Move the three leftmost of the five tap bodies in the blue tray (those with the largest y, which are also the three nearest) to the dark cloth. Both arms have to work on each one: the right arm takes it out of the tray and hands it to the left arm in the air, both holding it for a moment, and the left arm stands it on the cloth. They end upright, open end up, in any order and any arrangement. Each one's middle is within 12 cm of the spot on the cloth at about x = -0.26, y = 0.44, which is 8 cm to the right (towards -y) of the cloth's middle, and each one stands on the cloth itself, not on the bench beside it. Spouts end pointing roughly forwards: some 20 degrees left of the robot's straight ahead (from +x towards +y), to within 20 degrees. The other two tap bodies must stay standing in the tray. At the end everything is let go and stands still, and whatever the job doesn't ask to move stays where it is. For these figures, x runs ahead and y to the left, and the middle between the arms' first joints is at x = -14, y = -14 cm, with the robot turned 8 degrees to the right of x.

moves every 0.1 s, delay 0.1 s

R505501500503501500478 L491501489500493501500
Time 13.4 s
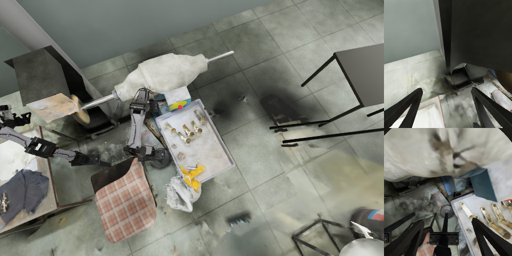C572 R427789377493590544600503508092 L224785364493555583600502508092

R510502501506502501478 L481502477500487502500
R513504499508503502488 L476501466500481502500
R513499497510504502500 L473495459500478504500
R507495498511502502500 L480489467501482505500
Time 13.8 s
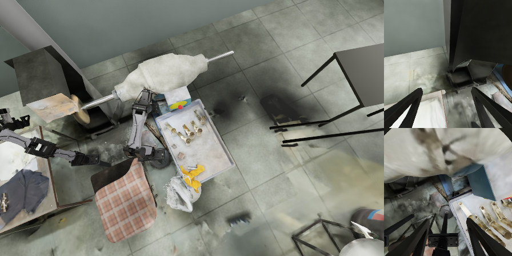C572 R432793377496589545600503503071 L218790356482557580597500522092

R509495498511502502500 L483488467502482505500
R512499497511504502500 L483491464502481504500
R512500497510504502500 L485492466502483503500
R512499496511504501500 L484491463502482504500
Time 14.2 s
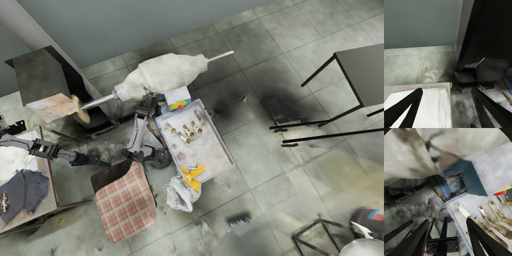C572 R437795374499586551600503497071 L212789345467557575592501540092

R513498496512504500500 L485491462502481504500
R512498496511503500500 L488492465502483504500
R512498495512504500500 L489490462502482505500
R513499495513504499500 L489489460502481505500
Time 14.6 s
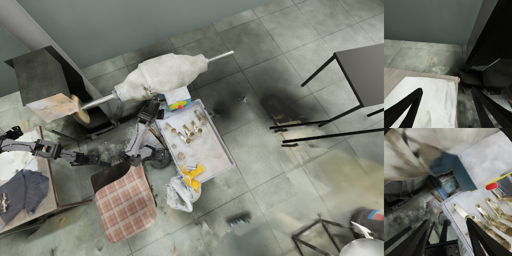C572 R442797372503583556599503489071 L208790334454556569584501555092

R511499496512504499500 L491490464501482505500
R512498495512504498500 L492489462501482505500
R513497496513504498500 L493490459501481505500
R512498496511504498500 L494491462501482505500
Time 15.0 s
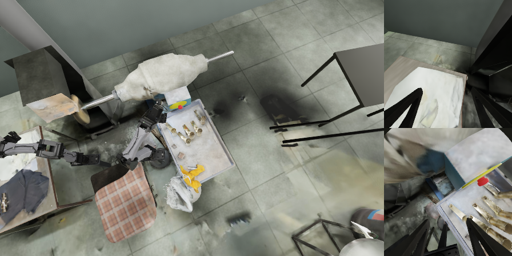C572 R448801368510578561598503481071 L206790322442555560572501569092

R511498495512504498500 L495491460501481505500
R511499494513504497500 L497490459501481505500
R510499494512503497500 L497490462500482505500
R509498494512503496500 L500490459500481505500
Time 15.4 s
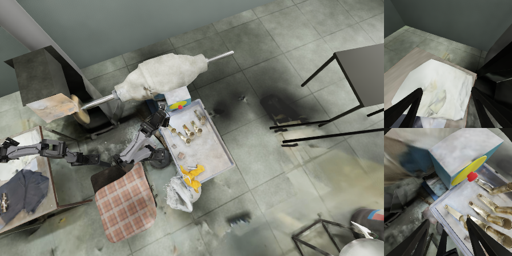C572 R452803364516575565596503473071 L205791311433554550560500580092

R510498495513504495500 L502490458500481505500
R509499495511503496500 L502490462500483505500
R508498495511503496500 L504490461500482505500
R508497496511503495500 L505490459500481506500
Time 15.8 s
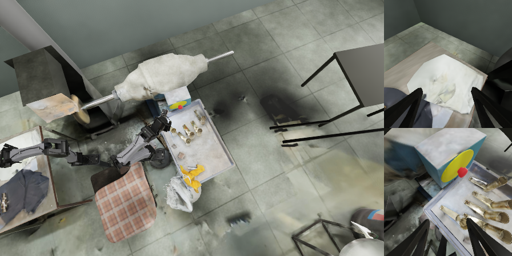C572 R457806360524569568594502465071 L205791298424554537543500590092

R505497498510502496500 L506491464500483505500
R505498497510502495500 L508490461499482506500
R506498496510503494500 L509489460499481506500
R505499496509502495500 L509490464499483505500
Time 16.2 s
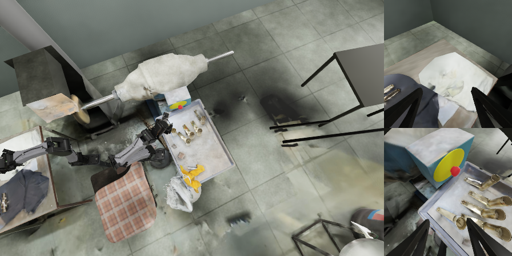C572 R459810357531565570591501459071 L208792286418553523526499596092

R505499495509503495500 L510489464499483505500
R507500495510503494500 L511490464498483505500
R508505493510505494500 L515491462498481505500
R507507492510505494500 L516491462498481505500
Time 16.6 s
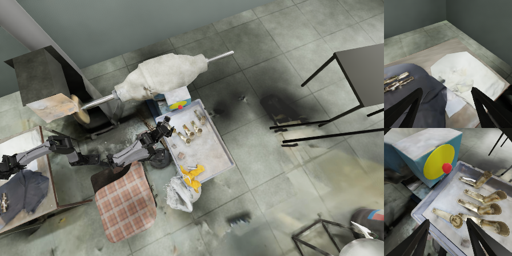C572 R462814352538561570587501451071 L211792275416553509510498600092

R506506494509504494500 L517490464498481505500
R506507495509504494500 L517490464498481505500
R504500500508501495500 L512490474498486505500
R503500502507501495500 L512490477497488505500
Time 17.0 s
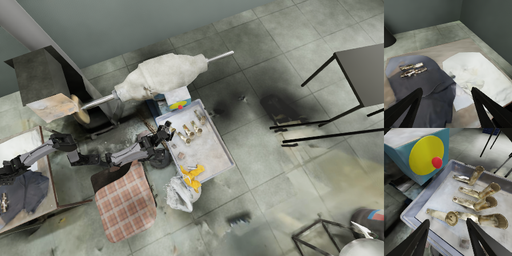C572 R464819349546556569583500445071 L217793266415553495492498600092

R503499503507500495500 L511489479497489505500
R503502502506501496500 L513489478497488505500
R502500502506501497500 L510489482497490505500
R502497503505500497500 L508489485497491505500
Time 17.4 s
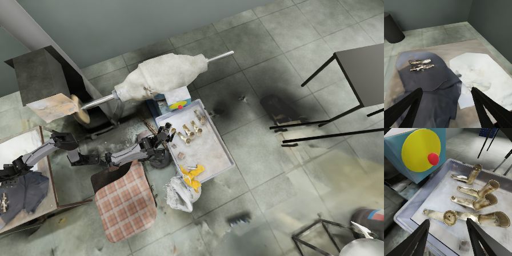C572 R465822348548554569583499444071 L220793261416552487483498599092

R502497503505500497500 L507489486497492504500
R502497503505500497500 L508489486496492504500
R502498503505500498500 L508489487496493504500
R502497503505500498500 L509489488496493505500
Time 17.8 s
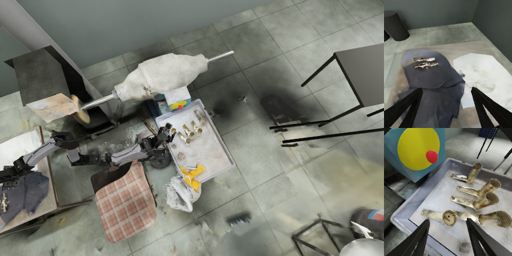C572 R465824348549554569582499443071 L221793258417552483478498598092

R502497504505500498500 L508489488497493505500
R501496504505499498500 L507489488497493504500
R500495504505499498500 L505488491496495504500
R500492504505499497500 L503489493496496504500
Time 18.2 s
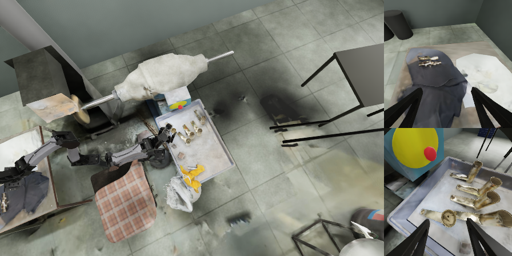C572 R465826348549554569582499443071 L223793256417552480474497597092

R500492504505499497500 L502488494496497504500
R500492504504499498500 L502488494496497504500
R500493504504499498500 L502488494496497504500
R500493504504499498500 L502488494496497504500
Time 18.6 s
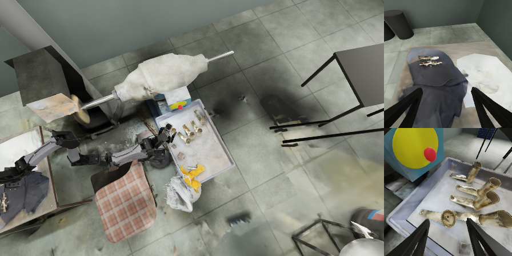C572 R465826348550553569582498443071 L223793256417552479474497597092

R500492504504499498500 L502488494496497504500
R500493504504499499500 L502488494496497504500
R500493504504499499500 L502489496497498504500
R500493504504499499500 L501492497498498503500
R500493504504499499500 L500496499
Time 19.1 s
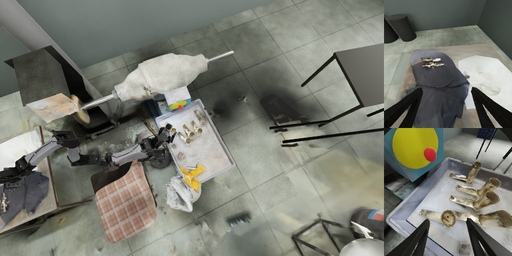C572 R466826348550553569582498443071 L224791255416549476472499596092

R500493504504499499500
R499493504504499499500
R499494504504499499500
R499494503503499499500
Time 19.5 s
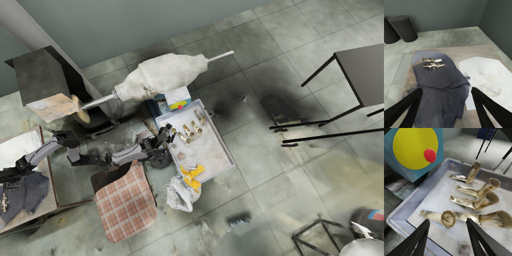C572 R466825348550552569582498442071 L224790254416549475471499596092

R499494503503499499500
R499494503503499499500
R499494503503499499500
R499494503503499499500
R499494503503499499500
R499494503503499499500
R499494503503499499500
R499496502
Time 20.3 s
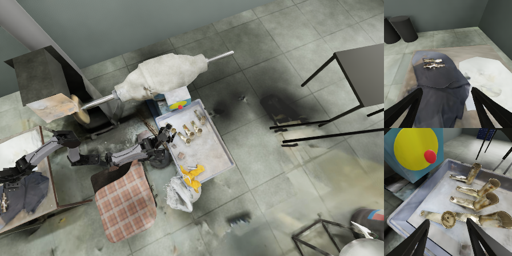C572 R466825348550551570582499442071 L224790254416549475471499596092

R500497501
hold
hold
hold
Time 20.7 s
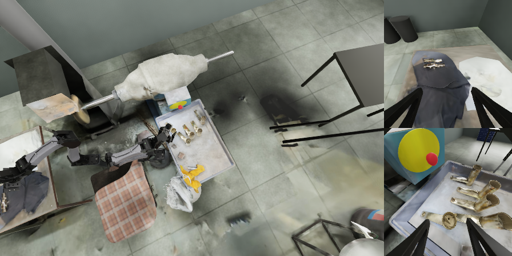C572 R465824349549550571582499443071 L224790254416549475471499596092

hold
R503507500499501499500 L502500496500499500500
R506515501498503499500 L504500492500496500500
R509526500497505500500 L505499488499494501500
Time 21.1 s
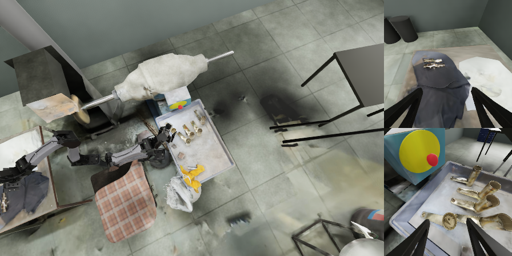C572 R466825349550550571582499443071 L224790254416549475471499596092

R512531499496507500500 L507499485499493501500
R513526498496507500500 L507499486500493501500
R512522500497506499500 L507498486500492501500
R511517502499504498500 L507498486500492501500
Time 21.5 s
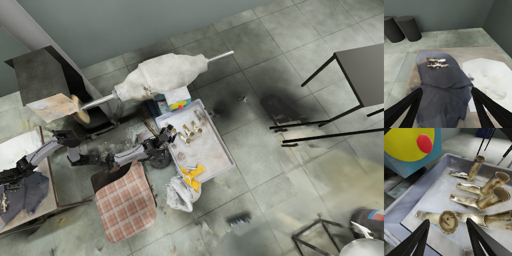C572 R468834349551552568580499440071 L226790251418548469465499594092

R508513502499503498500 L507498487500493500500
R507511502499503499500 L507499487500493500500
R506509502499502498500 L507498488500493500500
R505509501 L506498490500494501500
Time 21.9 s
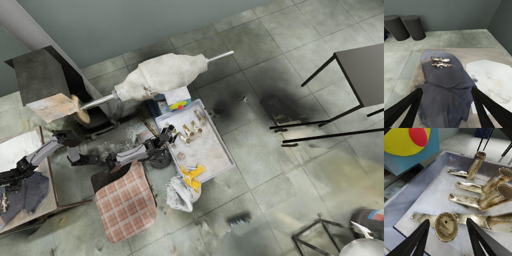C572 R469837351552551568580499440071 L227790248420548464459499591092

R505510500 L506498489499494501500
R504508501499502499500 L506498489499494501500
R503508500499502500460 L505498491499496500500
R502506499499502500460 L503498493500497500500
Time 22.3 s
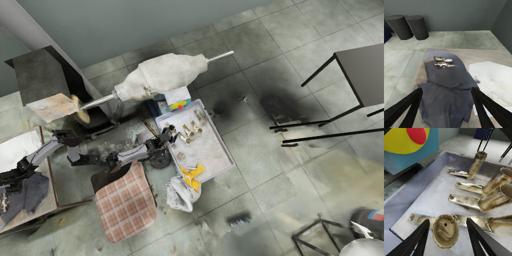C572 R469839351553550569580499440052 L229790246421547461456499590092

R503505499498503500460 L502498496
R503505498498503500463 L502498496
R503505498498503500463 L502499497
R504505497498503500463 L501498497
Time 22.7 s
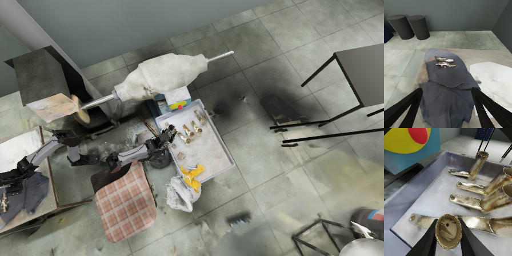C572 R469839352552550569580499440037 L229790246421547461455499589092

R502503499499502500490 L501499497
R500501500500500500490 L501499497
L501498497
L501498497
L501499497
L501498497
L501498497
L501498497
L501498497
L501499497
L501499497
L501499497
L501498498
L501498498
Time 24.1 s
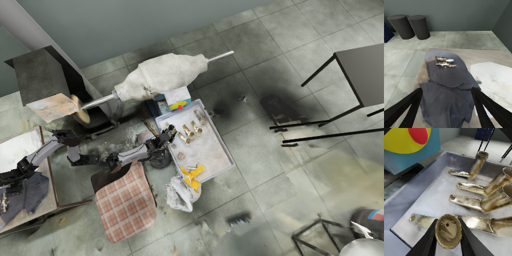C572 R469839352552550569580499440037 L229790245421547460454499589092

L500499498
L500499498
L500498498
L500498498
L500498498
L500498498
L500499498
R503490503503500497490 L503499494499496501500
R506480506505500494490 L506499489499493501500
R509470508508499490490 L511499483499489501500
R511459511510499487490 L515500479499486501500
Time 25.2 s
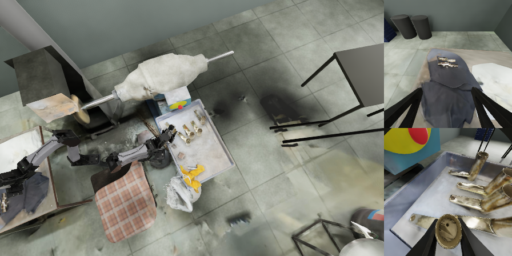C572 R469839352552550569580499440037 L230790243423547456450499586092

R509448509510498487490 L521501475499483502500
R507437507510498488490 L524502472498480502500
R503425505509497488490 L527502472498479502500
R503426507509496487490 L519500481498485502500
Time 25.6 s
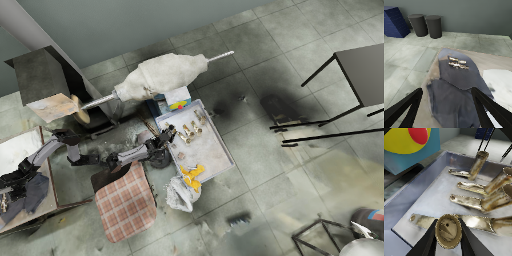C572 R469837351551551569580500440037 L237790235432546442435499576092

R501419507510495486490 L520499481498484502500
R500432506508495487490 L515500486498488502500
R495429505507494489490 L520501484498486502500
R492422505507492489490 L524501483498484502500
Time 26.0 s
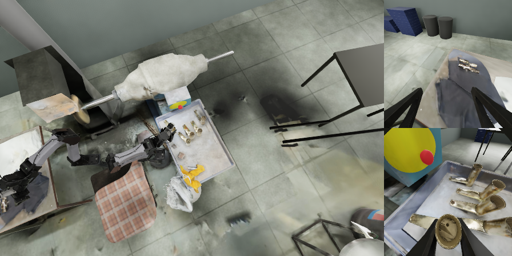C572 R468827351551549570581500441037 L241790230439544434426499567092

R494428506507493488490 L519500487498487501500
R495433506507493488490 L515499489498490501500
R489437507506491490490 L518500488498488501500
R482432507505488491490 L524501485497485501500
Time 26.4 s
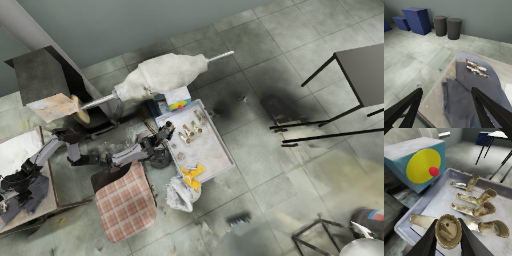C572 R466816351549548572583500444037 L247790226448543426418500557092

R482428508506488490490 L524502486497485501500
R474430510507484489490 L526501487497484501500
R466437511506480490490 L527500487497484501500
R462445511505479492490 L527500488497484501500
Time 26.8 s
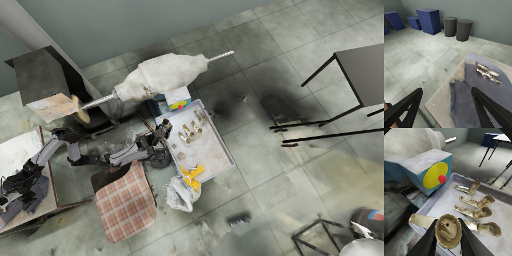C572 R461804352543548577587500451037 L254790221460542418410500544092

R455450512506476491490 L530500488497483501500
R450455511508474490490 L532500488497482501500
R455460509508477490490 L529500490497484501500
R452460508509475490490 L531500491497483501500
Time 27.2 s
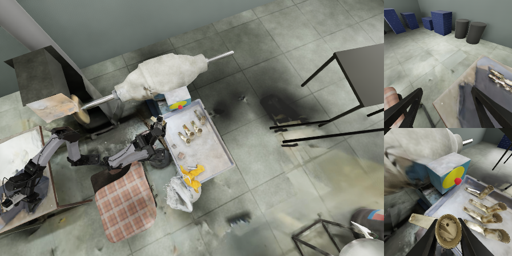C572 R450801355527550583595501469037 L263790218474540412404500529092

R448456509510474490490 L534501492497481501500
R456456508511477490490 L529501494497484501500
R458458507510479491490 L532501495497482500500
R462460505510482492490 L536501495497481500500
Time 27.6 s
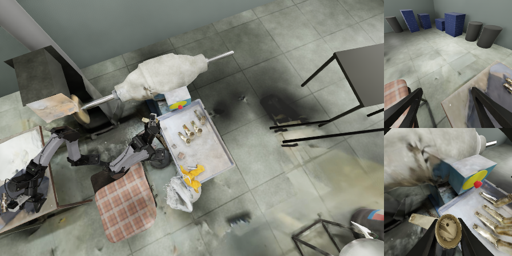C572 R438799357510548587599501488037 L271790215488538408401500513092

R458457507511480491490 L542501496497478500500
R459455507512481492490 L545501498496476500500
R461450507515482493490 L543501501496477500500
R462445509517483494490 L542501503497477500500
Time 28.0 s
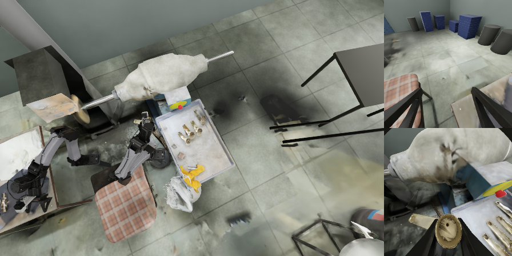C572 R424797359488550586599500514037 L283791214508535407400501492092

R472445509519488495490 L534501503497482500500
R471445509519488497490 L533502505498482499500
R470446509518487500490 L534503507498482499500
R473447509518489500490 L530503507498483499500
